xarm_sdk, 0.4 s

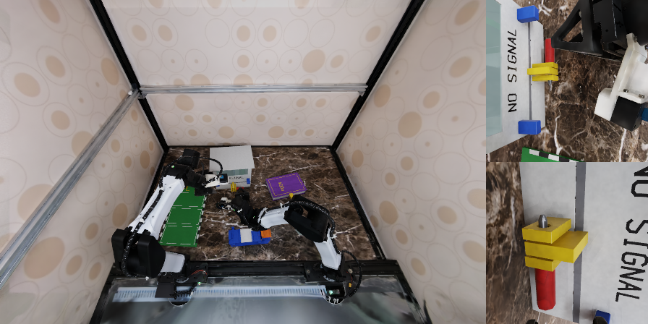R 352 67 70, 92 15 -35, 35 3 94, 34. L 298 184 210, 30 -45 -84, -95 -6 -30, 45. Camera -130 60 887, 64 -1 -76, -1 -100 0
right.set_servo_cartesian([352.0, 66.7, 69.6, 110.6, -1.4, 98.7])
right.set_gripper_position(304)
left.set_servo_cartesian([298.4, 183.5, 209.7, -160.2, -26.5, -95.6])
left.set_gripper_position(407)

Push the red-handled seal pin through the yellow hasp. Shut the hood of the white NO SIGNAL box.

right.set_servo_cartesian([349.7, 58.3, 75.0, 110.5, -0.4, 96.5])
right.set_gripper_position(310)
left.set_servo_cartesian([298.4, 183.5, 209.7, -160.2, -26.4, -95.6])
left.set_gripper_position(410)
